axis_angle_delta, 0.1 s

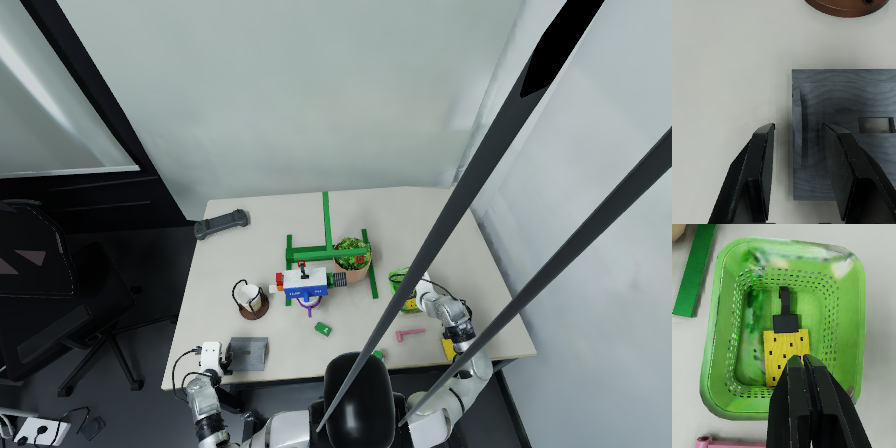R 364 -237 109, 62 -2 -78, 18 -97 16, 0. L 234 376 37, 71 -5 -70, -6 -100 1, 29. Camera -59 41 1023, 62 -3 -78, -6 -100 -1

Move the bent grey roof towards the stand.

right position: 0.0 0.0 0.0; rotation: 0.46 0.70 0.54 0.1
left position: 0.6 -0.1 -0.9; rotation: 0.04 0.64 0.77 0.3; gripper: 2.8
